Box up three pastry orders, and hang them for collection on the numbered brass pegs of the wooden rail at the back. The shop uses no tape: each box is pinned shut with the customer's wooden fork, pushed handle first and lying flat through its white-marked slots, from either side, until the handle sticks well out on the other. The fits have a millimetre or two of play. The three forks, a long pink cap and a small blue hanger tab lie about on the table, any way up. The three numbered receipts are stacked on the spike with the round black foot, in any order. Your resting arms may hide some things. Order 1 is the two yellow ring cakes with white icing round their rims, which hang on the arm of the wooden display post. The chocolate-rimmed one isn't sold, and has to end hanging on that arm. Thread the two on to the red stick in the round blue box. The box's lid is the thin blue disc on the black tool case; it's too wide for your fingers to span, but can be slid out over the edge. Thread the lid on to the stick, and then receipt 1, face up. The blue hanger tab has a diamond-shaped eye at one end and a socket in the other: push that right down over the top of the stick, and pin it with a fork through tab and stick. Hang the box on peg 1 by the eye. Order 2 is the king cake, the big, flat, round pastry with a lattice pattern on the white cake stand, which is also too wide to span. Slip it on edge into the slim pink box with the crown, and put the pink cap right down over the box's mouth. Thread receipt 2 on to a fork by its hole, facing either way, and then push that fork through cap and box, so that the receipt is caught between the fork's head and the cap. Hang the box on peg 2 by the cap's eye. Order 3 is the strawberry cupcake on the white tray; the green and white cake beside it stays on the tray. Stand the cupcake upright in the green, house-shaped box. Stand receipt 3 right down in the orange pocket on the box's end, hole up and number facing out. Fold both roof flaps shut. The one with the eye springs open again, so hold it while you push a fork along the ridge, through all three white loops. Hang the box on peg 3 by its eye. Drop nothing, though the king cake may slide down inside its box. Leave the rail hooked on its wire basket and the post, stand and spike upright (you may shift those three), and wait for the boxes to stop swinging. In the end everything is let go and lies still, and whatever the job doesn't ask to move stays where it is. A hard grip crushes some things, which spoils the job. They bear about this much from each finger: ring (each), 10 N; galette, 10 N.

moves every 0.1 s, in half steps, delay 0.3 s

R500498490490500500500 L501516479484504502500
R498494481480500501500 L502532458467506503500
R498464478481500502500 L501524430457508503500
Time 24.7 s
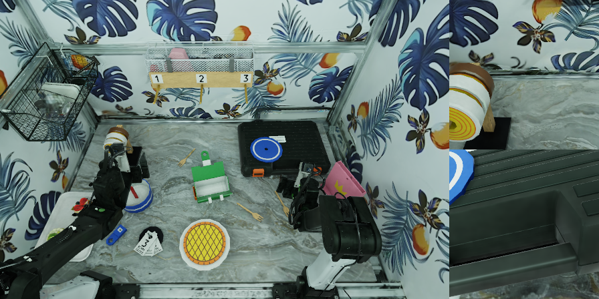C551 R563707380504542591598517488094 L417665377492520598600507507093

R499436483487500500500 L499504414457510501500
R499434486490500500500 L500496413460510501500
R498438481488498501500 L501494410462512500500
R497444477487498500500 L501498408460512498500
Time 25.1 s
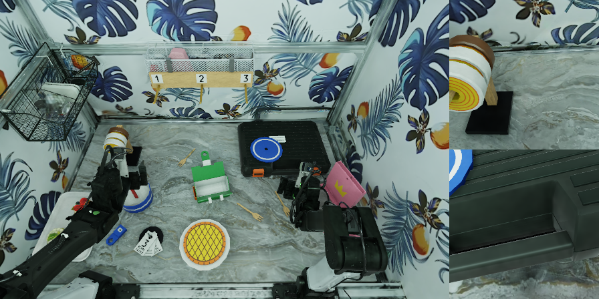C551 R563702377504547588598516487094 L416667369493535593599510503093

R496436475487498500500 L500490403460510498500
R495446481492498499500 L501490420470508498500
R496450470489496499500 L500486419470508498500
R495458458485494497500 L496488414468508498500
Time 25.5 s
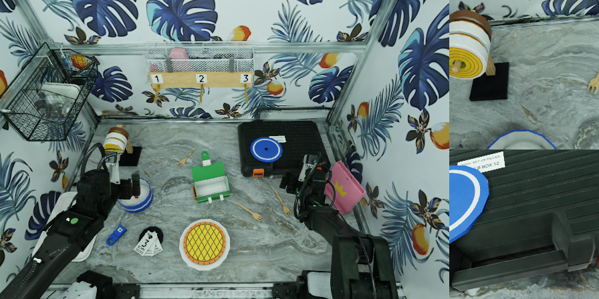C551 R563691375504549587598516486094 L416663356498548587599510497093

R495452448485494497500 L497476406468510498500
R494454457488494497500 L498476420475508497500
R493458447485492497500 L498480417473508498500
R491462433481492495500 L497484413470508498500
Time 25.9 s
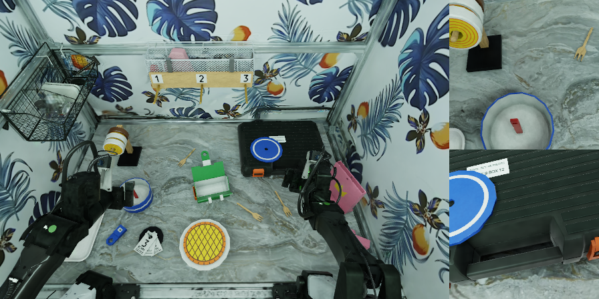C551 R563683370504553585598515486094 L416658345502559581599508491093

R491456421479490496500 L495472407470508498500
R493464439485492497500 L496480427478504497500
R493468437485492497500 L496484434479504499500
R493474429479492496500 L494484438480504498500
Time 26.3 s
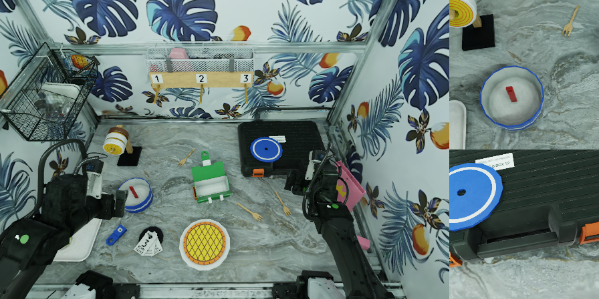C551 R562675361503558582599512488094 L415652334507567574599506486093

R493462417479492496500 L494472438482504496500
R493460437488492497500 L496476452488502497500
R494464431486492496500 L498486458486502498500
R492470425482492496500 L499492463486502498500
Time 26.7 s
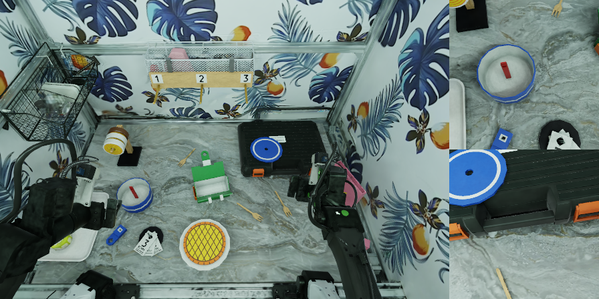C551 R561670352501563577599510490094 L415647325510571569598504483093

R491460415479492496500 L498486466488502497500
R492464432485492497500 L499486473490500497500
R493466429485492497500 L500490474493502498500
R492470422482492496500 L500492477492502499500
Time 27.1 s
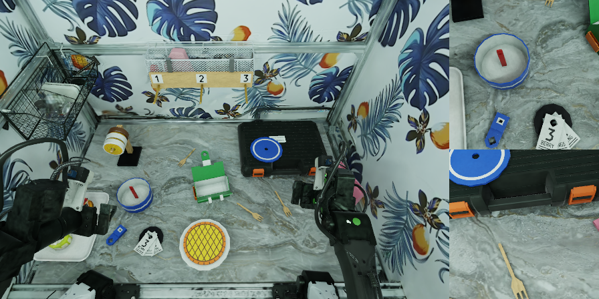C551 R560663342501568574599507492094 L415644320511574566598502481093

R490460413482492496500 L498490478494500499500
R491466431486492498500 L498490484
R492466432488492497500 L500492490
R492468435488492497500 L495492494498496501500
